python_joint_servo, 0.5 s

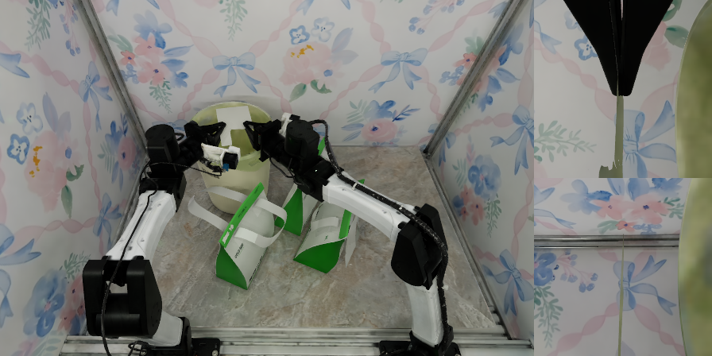R joints 44 119 108 12 -1 90, 466 141 378, 71 70 2, 0 2 -100, 0. L joints 1 83 68 15 36 92, 455 210 380, 81 -59 -1, 1 2 -100, 0. Camera -143 84 899, 64 1 -77, 1 -100 0
right.servo_j([0.769, 2.081, 1.891, 0.209, -0.021, 1.578])
right.gripper.move(0.000)
left.servo_j([0.016, 1.457, 1.182, 0.267, 0.635, 1.604])
left.gripper.move(0.000)

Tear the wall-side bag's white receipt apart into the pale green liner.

right.servo_j([0.764, 2.067, 1.873, 0.215, -0.026, 1.569])
left.servo_j([0.030, 1.434, 1.152, 0.276, 0.665, 1.593])
